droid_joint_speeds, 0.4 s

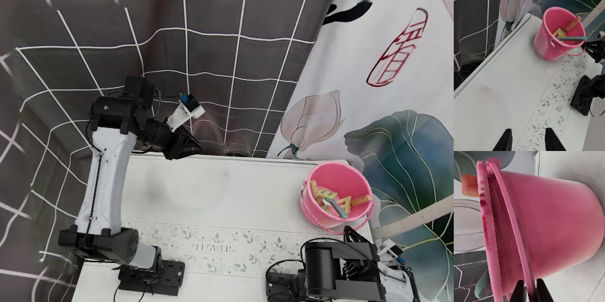R joints -90 75 32 -68 -69 -24, 158 -357 138, 94 12 -33, -32 -9 -94, 13. L joints -1 86 109 -94 46 40, 266 106 362, 21 -72 -66, -79 -53 31, 31. Camera -86 5 913, 53 3 -85, 10 -99 2

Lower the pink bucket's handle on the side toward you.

[0.11, 0.44, -0.16, 0.46, -0.10, -0.23, 0.87, 0.00, 0.00, 0.00, 0.00, 0.00, 0.00, 0.66]
